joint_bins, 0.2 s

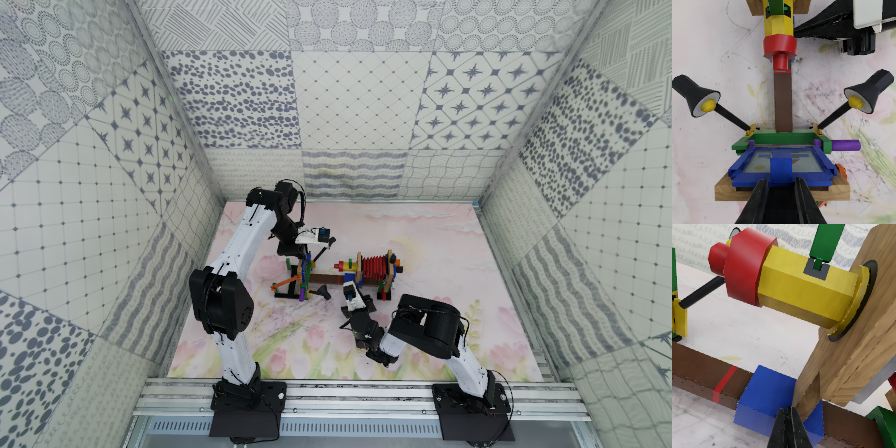R joints 63 127 40 76 56 -9, 310 5 60, 99 13 -12, 16 -94 31, 0. L joints -14 107 108 -84 18 79, 350 168 204, 0 -34 -94, -100 7 -2, 20. Camera -95 65 906, 62 1 -78, 1 -100 0

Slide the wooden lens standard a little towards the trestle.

128 129 128 130 128 128 0 128 128 128 128 128 128 53
